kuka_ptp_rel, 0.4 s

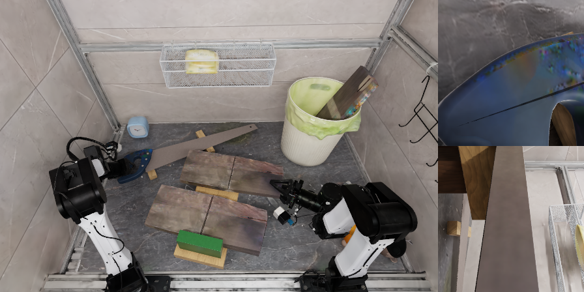R joints 5 100 12 88 -56 -90, 295 -141 150, 49 87 0, 0 0 100, 19. L joints 28 120 71 -11 33 8, 460 438 30, 62 -29 -73, 3 -92 40, 27. Camera -134 34 876, 64 1 -77, 0 -100 -2

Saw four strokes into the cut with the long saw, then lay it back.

R: PTP_REL {A1 -0.31, A2 -0.47, A3 0.04, A4 -1.50, A5 -0.60, A6 0.00}
R: GRIP(0.0)
L: PTP_REL {A1 1.76, A2 -2.05, A3 3.41, A4 -9.12, A5 7.35, A6 1.11}
L: GRIP(0.0)
